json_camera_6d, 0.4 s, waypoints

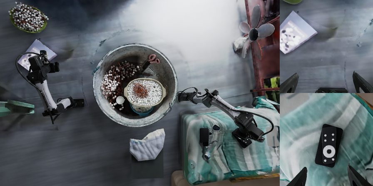R 690 268 1262, 42 47 78, -62 78 -13, 66. L -609 -193 1309, -7 -41 91, 100 -6 4, 92. Camera 1635, 4 -3 -100
{"right": {"position": [0.690, 0.268, 1.262], "rotation": [0.664, 0.425, -0.615, -0.618, 0.775, -0.132], "gripper": 0.066}, "left": {"position": [-0.609, -0.193, 1.309], "rotation": [-0.041, -0.911, -0.411, 0.997, -0.065, 0.045], "gripper": 0.092}}

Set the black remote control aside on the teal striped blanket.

{"right": {"position": [0.689, 0.288, 1.262], "rotation": [0.622, 0.465, -0.629, -0.661, 0.744, -0.103], "gripper": 0.066}, "left": {"position": [-0.609, -0.193, 1.309], "rotation": [-0.041, -0.911, -0.411, 0.997, -0.065, 0.045], "gripper": 0.092}}
